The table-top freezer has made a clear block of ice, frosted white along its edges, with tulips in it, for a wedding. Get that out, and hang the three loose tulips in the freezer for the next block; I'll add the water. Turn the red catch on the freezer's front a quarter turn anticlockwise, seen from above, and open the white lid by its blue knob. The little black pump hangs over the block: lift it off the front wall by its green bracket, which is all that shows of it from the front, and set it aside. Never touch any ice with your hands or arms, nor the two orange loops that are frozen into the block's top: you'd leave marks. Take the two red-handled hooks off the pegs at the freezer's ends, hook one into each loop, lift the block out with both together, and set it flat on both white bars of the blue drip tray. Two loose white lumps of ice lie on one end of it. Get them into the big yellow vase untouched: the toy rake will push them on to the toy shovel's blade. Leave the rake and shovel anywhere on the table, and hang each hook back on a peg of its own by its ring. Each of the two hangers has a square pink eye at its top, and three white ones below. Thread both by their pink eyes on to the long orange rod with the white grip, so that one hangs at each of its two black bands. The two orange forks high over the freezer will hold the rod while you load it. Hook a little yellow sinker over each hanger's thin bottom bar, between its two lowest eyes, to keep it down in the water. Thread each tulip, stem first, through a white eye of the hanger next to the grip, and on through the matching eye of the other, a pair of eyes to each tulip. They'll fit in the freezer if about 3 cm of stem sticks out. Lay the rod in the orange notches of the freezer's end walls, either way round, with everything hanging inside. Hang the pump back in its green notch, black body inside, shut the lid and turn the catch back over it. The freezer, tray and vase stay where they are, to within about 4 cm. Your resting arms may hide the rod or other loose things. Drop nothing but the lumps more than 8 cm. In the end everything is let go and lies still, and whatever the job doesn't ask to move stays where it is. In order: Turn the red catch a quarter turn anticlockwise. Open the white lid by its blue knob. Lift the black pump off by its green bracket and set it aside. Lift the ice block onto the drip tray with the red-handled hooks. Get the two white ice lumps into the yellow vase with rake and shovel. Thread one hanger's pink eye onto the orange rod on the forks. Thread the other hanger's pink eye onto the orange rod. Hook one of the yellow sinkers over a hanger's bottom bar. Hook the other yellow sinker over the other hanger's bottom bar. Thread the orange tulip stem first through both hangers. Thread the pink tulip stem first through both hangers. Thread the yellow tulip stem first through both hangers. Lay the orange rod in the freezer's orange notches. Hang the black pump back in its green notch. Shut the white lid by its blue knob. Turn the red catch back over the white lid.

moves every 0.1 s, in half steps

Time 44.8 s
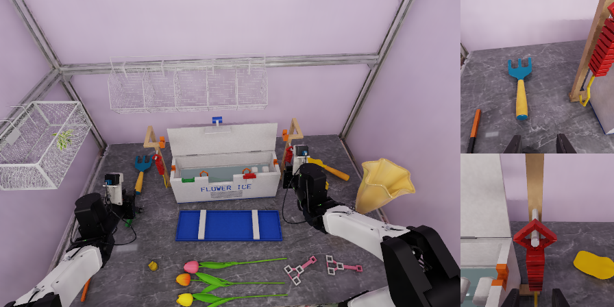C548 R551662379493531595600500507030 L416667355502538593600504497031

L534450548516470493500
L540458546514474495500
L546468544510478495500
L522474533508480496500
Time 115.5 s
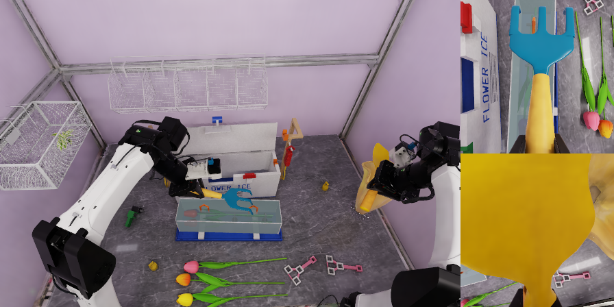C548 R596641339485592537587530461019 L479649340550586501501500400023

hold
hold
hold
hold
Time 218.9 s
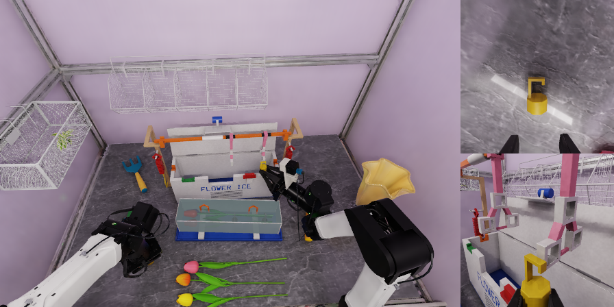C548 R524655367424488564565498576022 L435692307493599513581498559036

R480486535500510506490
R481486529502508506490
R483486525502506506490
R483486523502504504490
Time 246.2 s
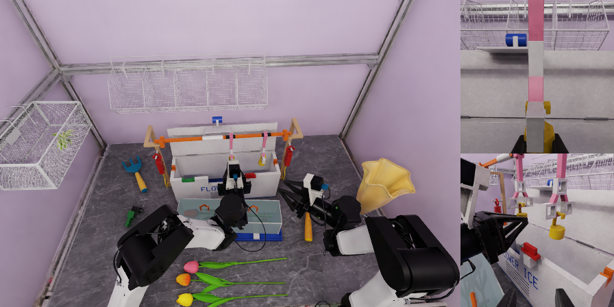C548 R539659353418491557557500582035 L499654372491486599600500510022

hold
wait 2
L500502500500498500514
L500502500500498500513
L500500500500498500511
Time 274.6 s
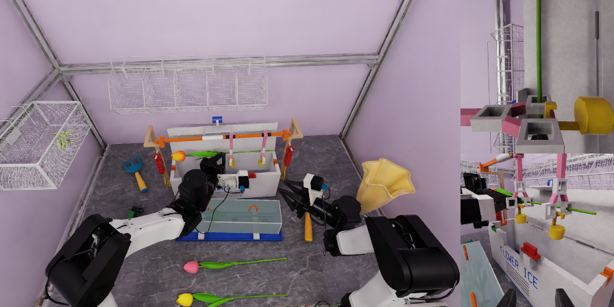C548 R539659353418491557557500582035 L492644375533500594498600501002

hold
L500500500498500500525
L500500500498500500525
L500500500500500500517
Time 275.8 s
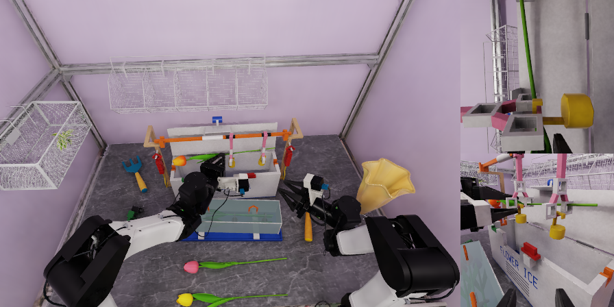C548 R539659353418491557557500582035 L492647372534503594496600499026

L470492420488504493500
L466488416477506489500
L466504416465510488500
L466534414450510492500
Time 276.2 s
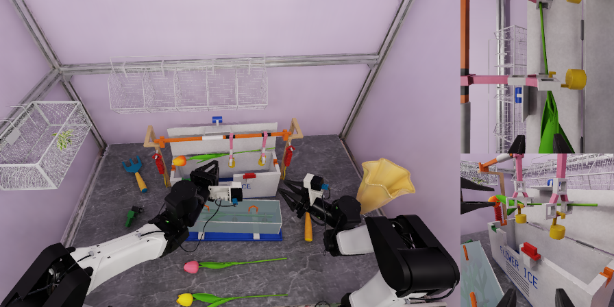C548 R539659353418491557557500582035 L487642360536507593502600492026

L468560410442512493500
L477568431450510498500
L482580427448510497500
L484582419444510497500
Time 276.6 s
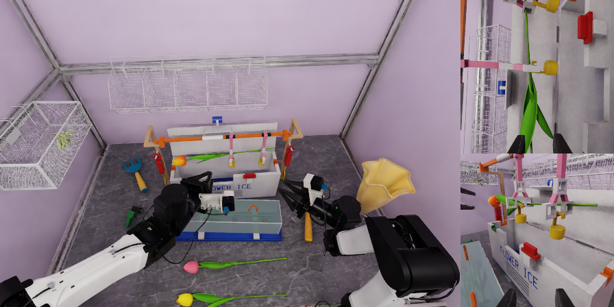C548 R539659353418491557557500582035 L484646351540524589505596472026

L486572427454510498500
L488564419452510494500
L488568415448508491500
L490564427454506494500
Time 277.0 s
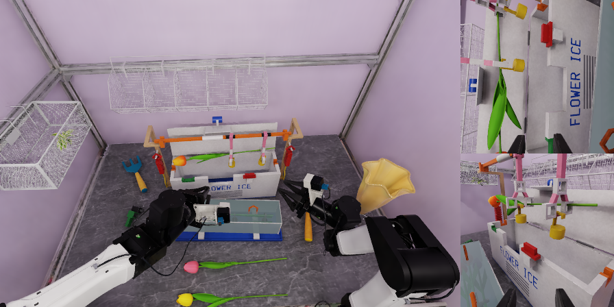C548 R539659353418491557557500582035 L482651341544538581507589454026

L490566419452506494500
L490570413446504495500
L492562425456504496500
L492562420452504496500
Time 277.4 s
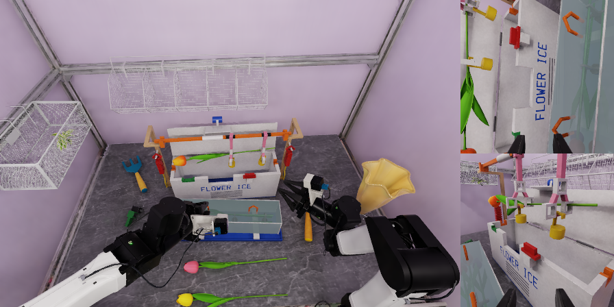C548 R539659353418491557557500582035 L482657332546552572509578439026

L490562415448502495500
L494568410440502497500
L496568410438500497500
L502564418436500499500
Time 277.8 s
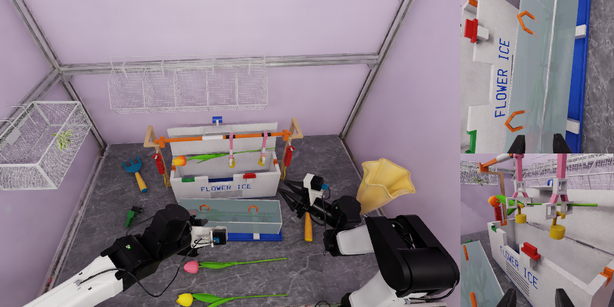C548 R539659353418491557557500582035 L482665321547567558509561421026

L510558426436498499500
L521556437436498501500
L525560441436498503500
L531562447436498505500
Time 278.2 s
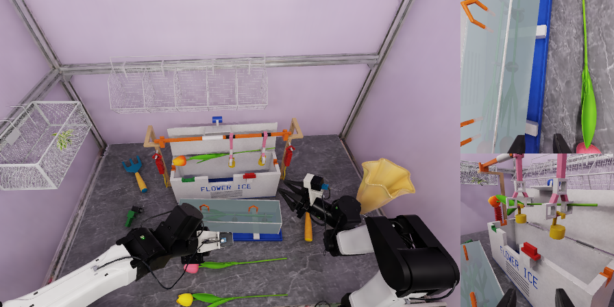C548 R539659353418491557557500582035 L485674315545581537509537408026

L530560451438496505500
L522540461454498502500
L518534461460496500500
L516528463462496500500
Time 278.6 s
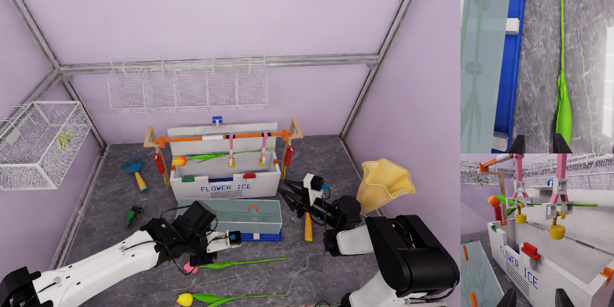C548 R539659353418491557557500582035 L489682312542589520511517402026

L520530465462496502500
L513524471468498502500
L507520472476500501500
L505516474482500499500
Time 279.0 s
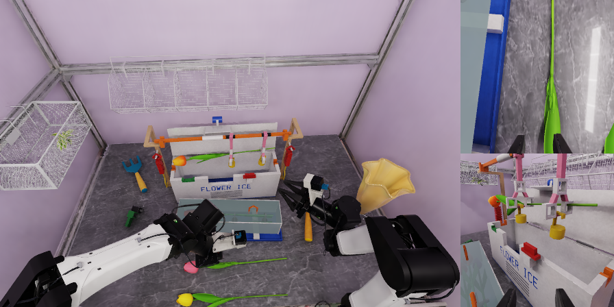C548 R539659353418491557557500582035 L492686310540591511512507401026

L505516478486500499500
L507518480488500499500
L507520482490500498500
L507520484490500498500
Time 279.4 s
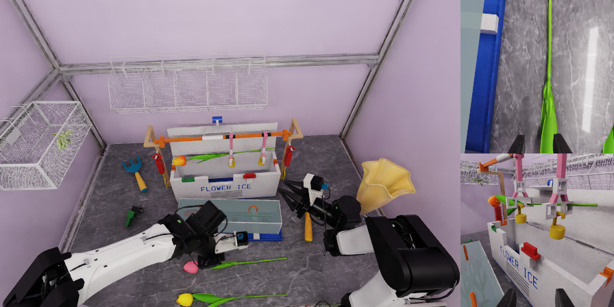C548 R539659353418491557557500582035 L494688310540591510513505401026

L505520482490502500500
L499520480488502499500
L497516478488502501500
L495512480490502500500
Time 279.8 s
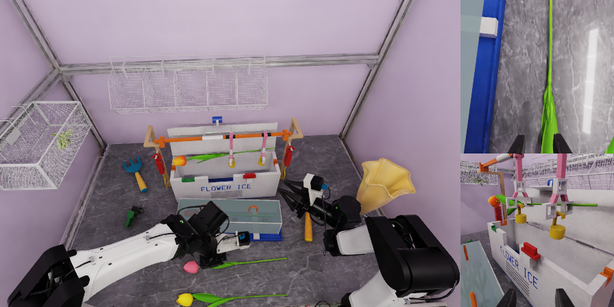C548 R539659353418491557557500582035 L495689310541591510512505401026

L493512480490500500500
L493512480490500500500
L493512480490502501500
L493512480490502501500
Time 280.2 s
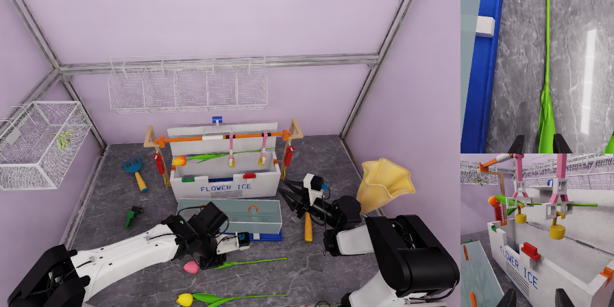C548 R539659353418491557557500582035 L495689309541591508512503401026

L493508486492502502500
L493508488494500502500
L492506492
L494504496
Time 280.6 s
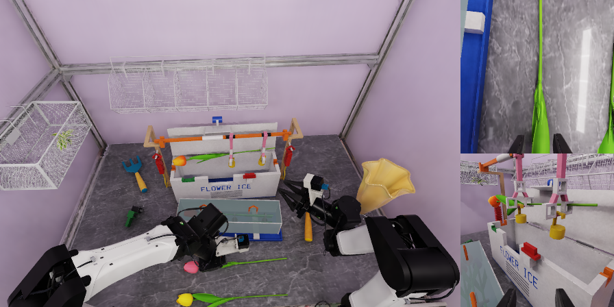C548 R539659353418491557557500582035 L494690308541591505512500401026

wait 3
L502502502
L506508502
L512522503
L520536503
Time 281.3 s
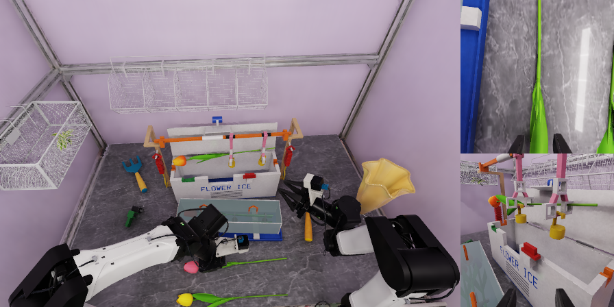C548 R539659353418491557557500582035 L494692307540591504512499401026

L526546505
L528542507
L525530513506500496500
L525522515508500496500
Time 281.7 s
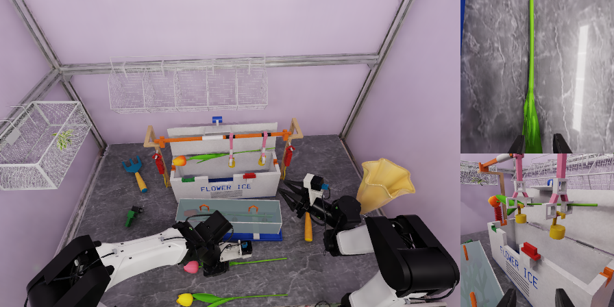C548 R539659353418491557557500582035 L496699306539592502512497401026

L523518517508500496500
L519518513508498498500
L515518513506498498500
L513518513506498498500
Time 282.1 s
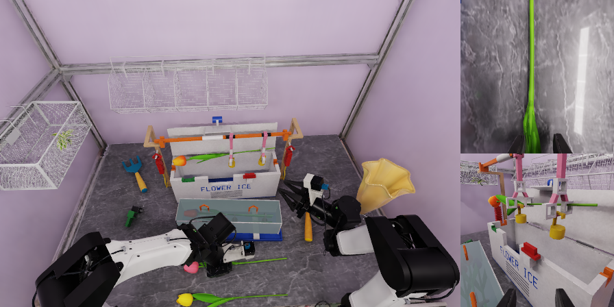C548 R539659353418491557557500582035 L499701306540591503511498401026

L511518515506498498500
L511516513506498500500
L511514511506500500500
L509510510506500500500
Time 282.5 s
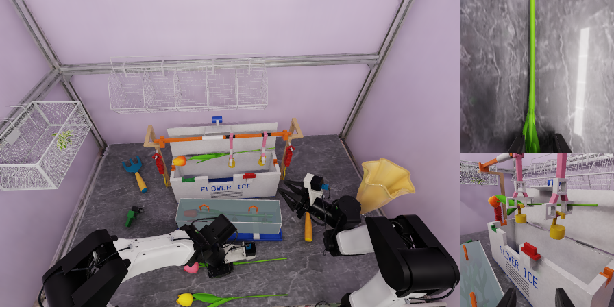C548 R539659353418491557557500582035 L499704306540591502512497401026

L507506512508500498500
L507504512508498498500
L505504512506498500500
L505502512506500500500
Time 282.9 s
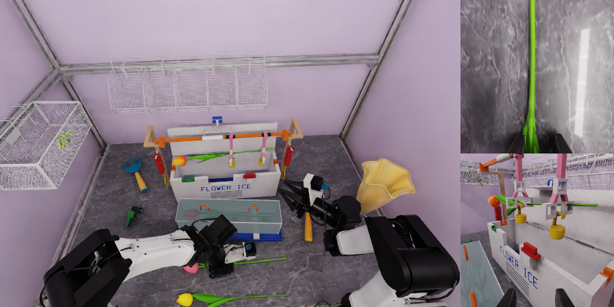C548 R539659353418491557557500582035 L500704307541591503512498401026

L505502512506500500500
L505500510506500500500
L504500508
L504500506
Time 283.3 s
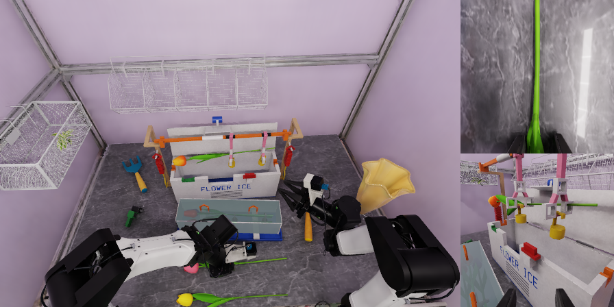C548 R539659353418491557557500582035 L500704308541591505512500401026

L502500504
hold
hold
L502500502500500500475
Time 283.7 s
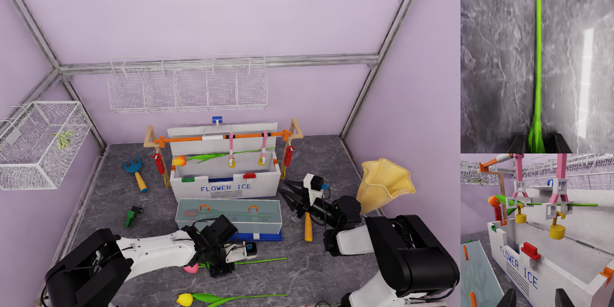C548 R539659353418491557557500582035 L500704308541591505512500401018

L500500502500500500475
L500500502500500500491
hold
hold
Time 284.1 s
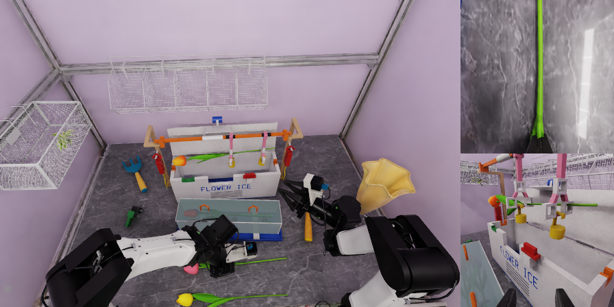C548 R539659353418491557557500582035 L501704308541591505512500401002

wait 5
L498490498
L498480498
L492452498
L490426498
L482402505508500496499
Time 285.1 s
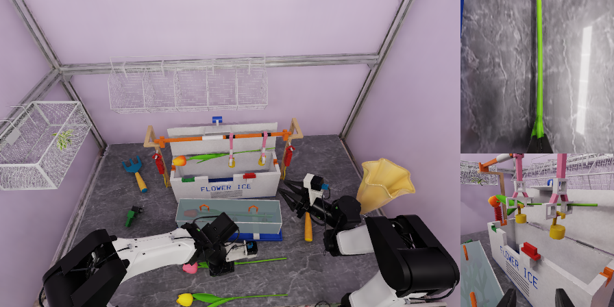C548 R539659353418491557557500582035 L500700308539592504511500401002

L473388515514500493499
L455390528526500491499
L440396537534500492499
L428402542542500492499
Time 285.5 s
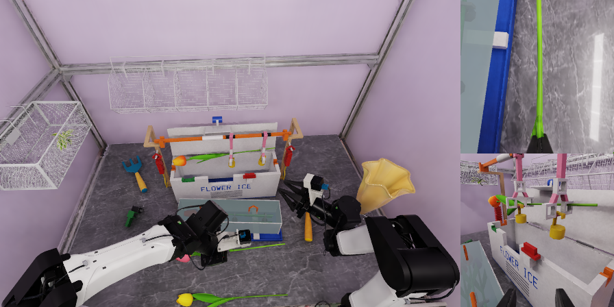C548 R539659353418491557557500582035 L495683313545588517512513402002

L422408540546502492499
L416424538548500496499
L416436538550500498499
L422448542552500499499
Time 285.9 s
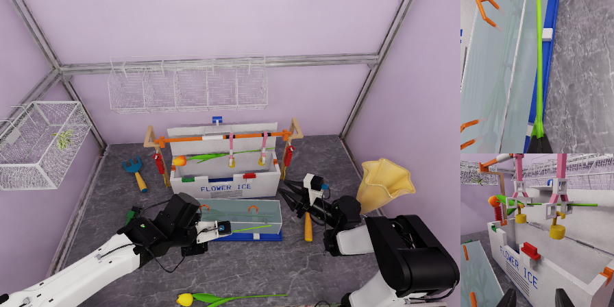C548 R539659353418491557557500582035 L483671319547580538514536408002

L427452550554502499499
L454464540542502498499
L460464546544504498499
L459464554550504496499
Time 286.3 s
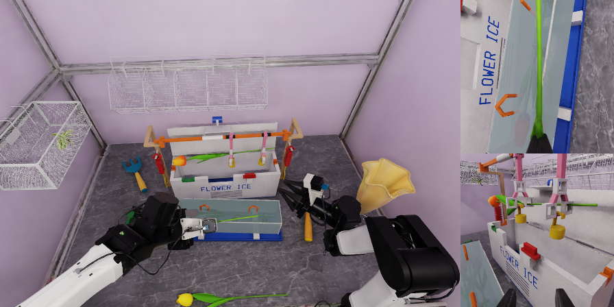C548 R539659353418491557557500582035 L473667326546571553514553416002

L447460563556502497499
L449452566562504497499
L459438566566506497499
L463430564568508499499
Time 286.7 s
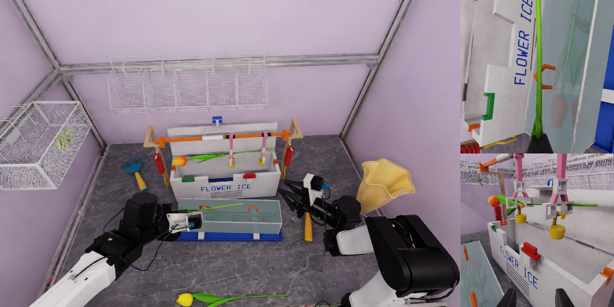C548 R539659353418491557557500582035 L463666336542559569514571431002

L467418562568508499499
L469410561570506501499
L469406555570506503499
L470408549570504505499
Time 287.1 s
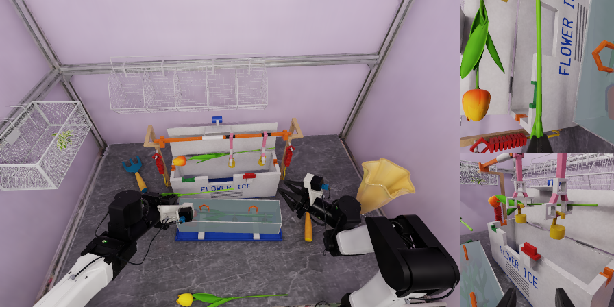C548 R539659353418491557557500582035 L456657345541539583511588453002

L464410542568502507499
L462410536566500511499
L459408528565500513499
L459406520565498515499
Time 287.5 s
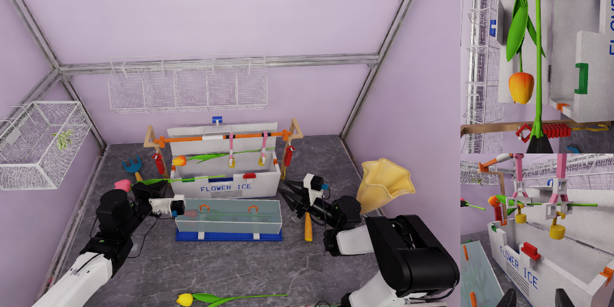C548 R539659353418491557557500582035 L449649352536519591506597478002

L477424521553500513499
L497442520542502508499
L509454518532502506499
L507458512526502503499
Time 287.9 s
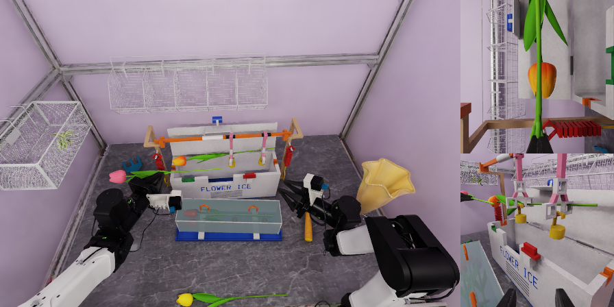C548 R539659353418491557557500582035 L447646356535508593500600491002

L508456508522500501499
L510458508520500499499
L512460509518500497499
L511458511516500497499
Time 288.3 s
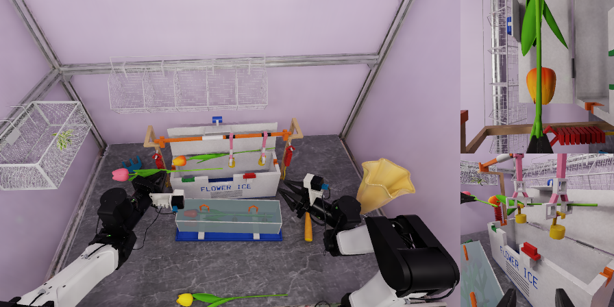C548 R539659353418491557557500582035 L448647358536507593499600493002

L509454510516500497499
L506452506518500497499
L504454502516500497499
L502458500514498497499
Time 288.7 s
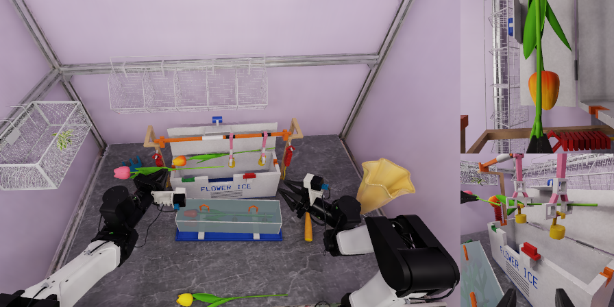C548 R539659353418491557557500582035 L449646359536506593499600494002

L502460498514498497499
L502460498514500497499
L500460498514500497499
L500462498512500497499
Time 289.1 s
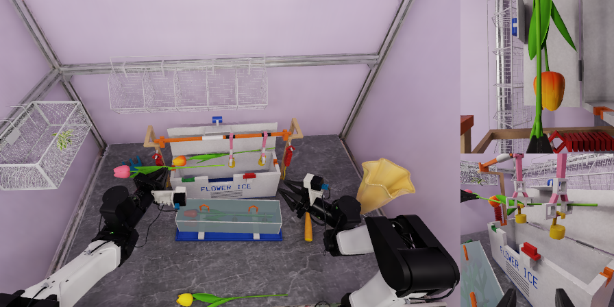C548 R539659353418491557557500582035 L449644360535503593499600497002

L500470498510500497499
L500478496506500498499
L500488496
L500494498
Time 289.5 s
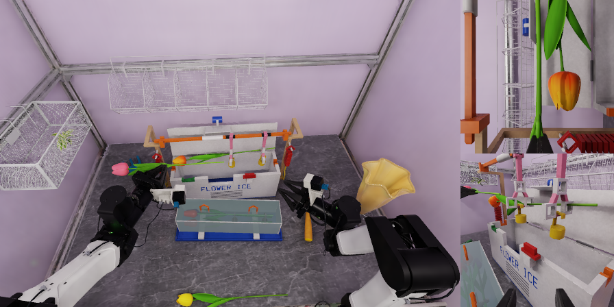C548 R539659353418491557557500582035 L449641359535500594499600501002

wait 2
L500504500
L500504500
L500504500
L500504500
L500504500
L500504500
L500504500
hold
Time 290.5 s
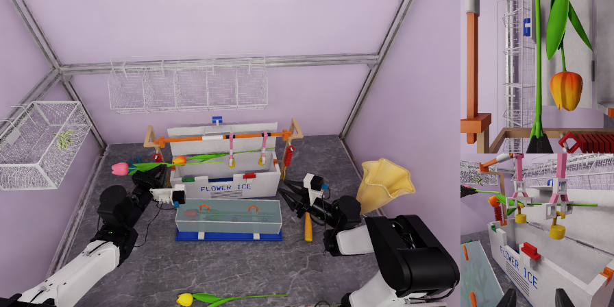C548 R539659353418491557557500582035 L449640359535500594500600501002

hold
hold
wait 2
L502502502
L504504506
